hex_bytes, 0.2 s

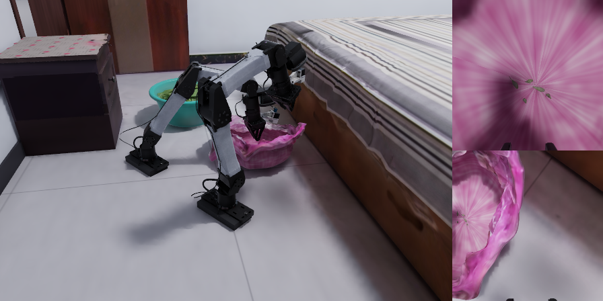R 218 473 1122, 32 88 36, 73 1 -68, 23. L 131 697 1321, 15 99 2, 34 -4 -94, 24. Camera 797, 0 50 87, 100 0 0

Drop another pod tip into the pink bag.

800800800800800800C028038007F4800800800C03
